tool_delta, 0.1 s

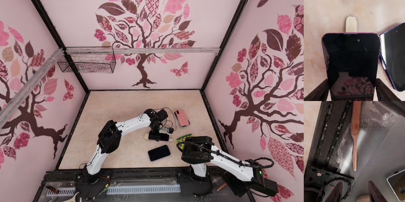R 417 798 74, 6 100 -2, 46 -5 -88, 39. L 49 831 370, 23 97 -5, -16 -1 -99, 70. Camera 893, 0 77 64, 100 0 0

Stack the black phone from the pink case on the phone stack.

R487495515505496502501 L500500500500500500493
